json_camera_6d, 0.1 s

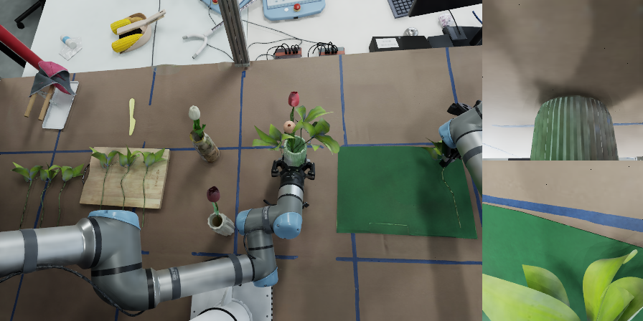R 666 8 1006, -30 75 59, 95 14 29, 4. L 188 -14 1077, 19 -65 74, -98 -7 19, 72. Camera 1093, -15 -33 -93
{"right": {"position": [0.666, 0.008, 1.006], "rotation": [-0.129, -0.648, 0.751, 0.947, 0.145, 0.288], "gripper": 0.004}, "left": {"position": [0.188, -0.014, 1.077], "rotation": [0.076, 0.758, 0.648, -0.979, -0.068, 0.194], "gripper": 0.072}}

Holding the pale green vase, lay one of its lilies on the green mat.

{"right": {"position": [0.670, 0.014, 1.023], "rotation": [-0.125, -0.647, 0.752, 0.946, 0.150, 0.286], "gripper": 0.000}, "left": {"position": [0.188, -0.014, 1.077], "rotation": [0.075, 0.758, 0.648, -0.979, -0.068, 0.193], "gripper": 0.031}}
